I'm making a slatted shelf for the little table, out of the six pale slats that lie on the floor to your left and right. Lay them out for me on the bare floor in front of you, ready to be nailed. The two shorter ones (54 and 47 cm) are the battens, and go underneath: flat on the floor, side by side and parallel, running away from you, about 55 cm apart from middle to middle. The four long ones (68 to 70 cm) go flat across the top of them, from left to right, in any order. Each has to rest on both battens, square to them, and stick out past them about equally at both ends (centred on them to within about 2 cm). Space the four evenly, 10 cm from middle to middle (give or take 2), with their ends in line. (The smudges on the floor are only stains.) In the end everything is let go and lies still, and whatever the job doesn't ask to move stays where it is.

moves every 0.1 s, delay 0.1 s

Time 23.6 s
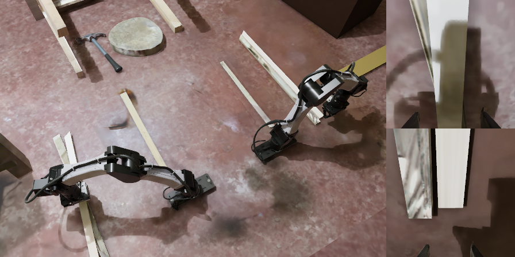C560 R658809447500600499585500552036 L384811343501600500593499537056

R501519501500500500464 L499509500
R499526500500500500488 L500512501
R496531498 L502512501
R494528497498500504500 L502509501
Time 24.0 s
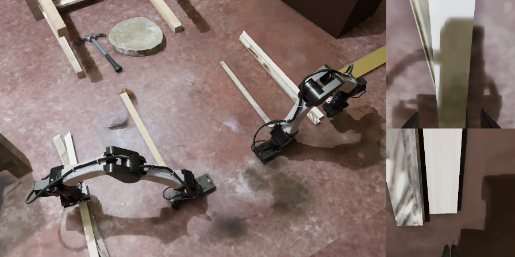C560 R659813448504600501585496552000 L383813343500600500593500537056

R495524498498500504500 L501507501
R497516498498500503500 L500504500
R497512498 L500503500
R497509498 L500501501
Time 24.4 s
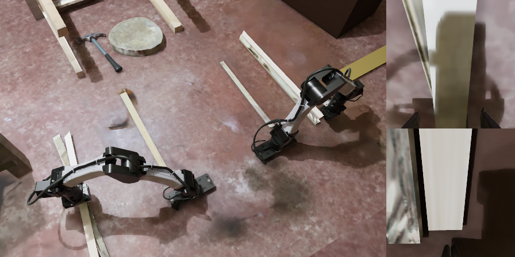C560 R659818447502600501585498552000 L384815343500600500593500537056

R497508499
R496508499
R497508499
R497507499
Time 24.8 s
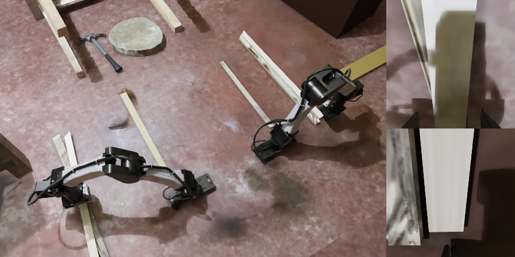C560 R658819447501600500585499552000 L384816343501600500593500537056

R498504500
R496501505
R495500510
R493500512
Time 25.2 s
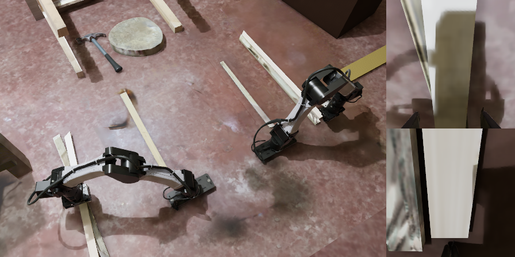C560 R658820447500600499586500552000 L384816343501600500593499537056

R491500515
R491500516
R491500516
R488500509
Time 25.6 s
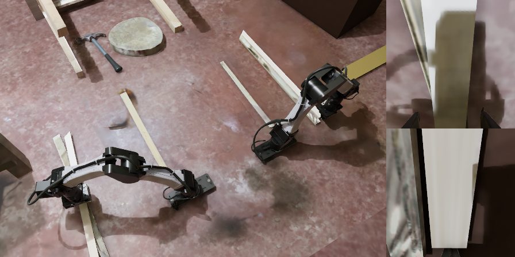C560 R656820451501600499585500552000 L384816343501600500593499537056

R485500501
R483499496 L500500500500500501460
R480498494 L500500500500500501460
R479498493 L501500500500500500465
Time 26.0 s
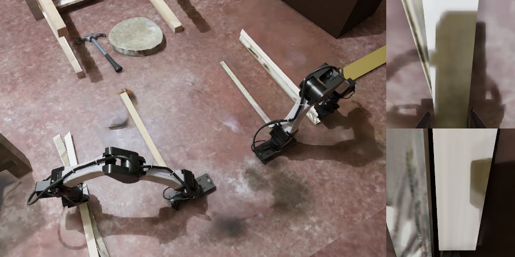C560 R652821451501600499586500551000 L384816343500600500593500537033

R479498492 L501499500500500500471
R480498493 L501499500500500500471
R480498493 L501499500500500500471
R480498493 L497495500500500502490
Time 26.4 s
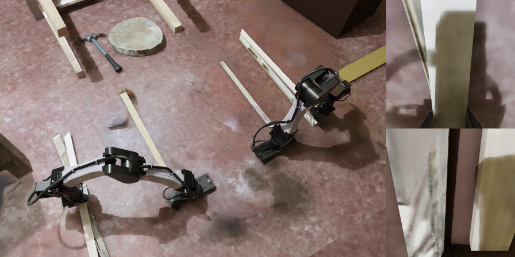C560 R647821447501600499586500551000 L383816343500600500593500537030

R479498492 L493491500499500503490
R485498496 L493485499499500503490
R491498499 L494480499499500503490
R499492505502500498500 L494469499499500504490
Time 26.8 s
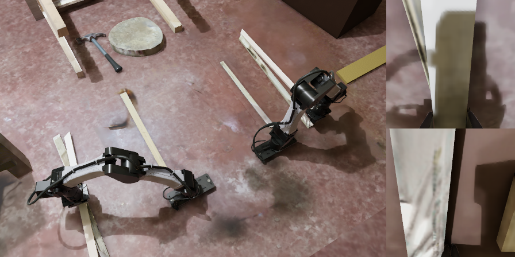C560 R642821445501600498586500551000 L384816343500600500593500537030

R504487508503500497500 L495459499499500504490
R503481507503500497500 L497453499499500504490
R502475507503499497500 L499450499499500505490
R501463508503499497500 L496457499499500507490
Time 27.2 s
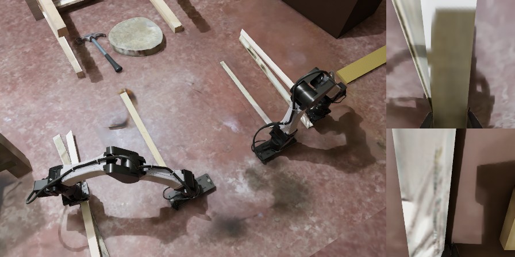C560 R641819444499600497586502551000 L388810344507600501593493537030

R501455509503499497500 L491464498499500509490
R498455521504500496540 L490472498499500508490
R495459533504501495540 L490475499499500507490
R492464538504502496537 L490475499499500507490
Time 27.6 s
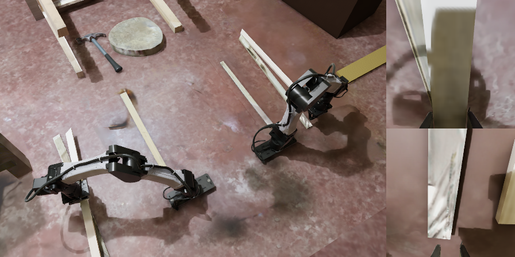C560 R638809445498600496585504552027 L388807344506600501593495537030

R489471541504505496515 L491476499499500507490
R486478543505506496507 L493480499499500506490
R483483544504507497500 L496486499499500504490
R481488544503507499500 L498493499
